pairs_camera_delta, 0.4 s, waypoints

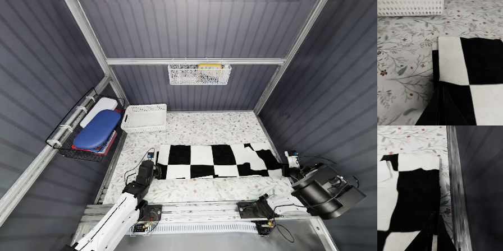R 581 248 755, 2 -8 100, 100 -2 -2, 9. L -202 249 750, 3 -14 99, 100 0 -3, 9. Camera 795, 0 -63 -77

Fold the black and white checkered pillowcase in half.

R: position x=-4 y=+13 z=+9 rotation rx=+0.2 ry=-1.5 rz=+0.1 grip=-3 | L: position x=-4 y=+23 z=+10 rotation rx=-3.0 ry=-1.8 rz=+0.8 grip=-3
